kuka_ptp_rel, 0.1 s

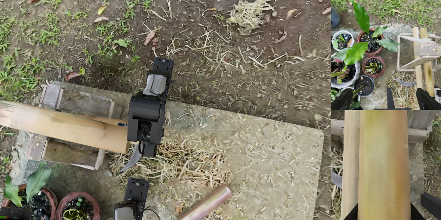R joints 93 123 29 0 29 90, 72 -53 373, 49 -3 -87, 6 -100 7, 54. L joints 12 77 97 -83 6 10, 277 288 805, 47 -1 -88, -1 -100 0, 94. Camera -75 3 1472, 3 -15 -99, -98 -20 0

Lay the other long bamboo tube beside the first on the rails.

R: PTP_REL {A1 -0.25, A2 0.16, A3 -0.07, A4 0.05, A5 0.01, A6 -0.01}
R: GRIP(14.0)
L: GRIP(94.6)
